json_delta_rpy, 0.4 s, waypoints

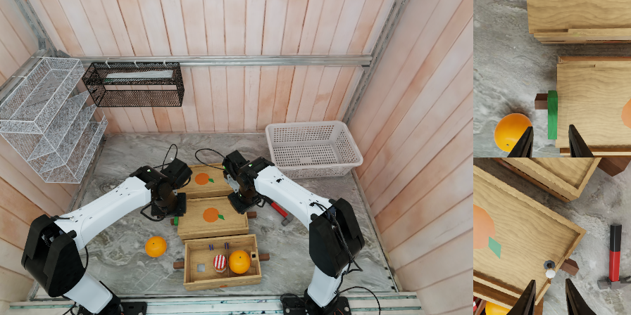R 291 -94 124, 14 10 -99, 56 -83 0, 31. L 274 135 120, 17 1 -99, 7 -100 1, 34. Camera -119 -62 882, 63 -1 -77, -2 -100 0

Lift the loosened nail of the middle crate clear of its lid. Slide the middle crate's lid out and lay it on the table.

{"right": {"position": {"x": 1.2, "y": 2.3, "z": -20.7}, "rotation": {"roll": 0.0, "pitch": -0.2, "yaw": 0.2}}, "left": {"position": {"x": 0.9, "y": -0.9, "z": -22.1}, "rotation": {"roll": -0.1, "pitch": 0.2, "yaw": -0.1}, "grip": 0.37}}
